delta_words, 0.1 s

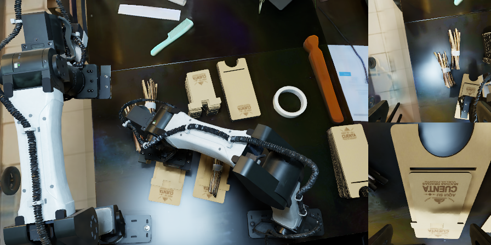R -49 872 186, -6 99 -16, 98 3 -18, 89. L -215 640 312, 6 93 36, 100 -6 -1, 94. Camera 918, 0 94 33, 100 0 0

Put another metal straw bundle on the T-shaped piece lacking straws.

R right 23 up 80 away 13 cw 5 open 5 L right 34 down 67 away 40 tipnear 8 ccw 2 open 1
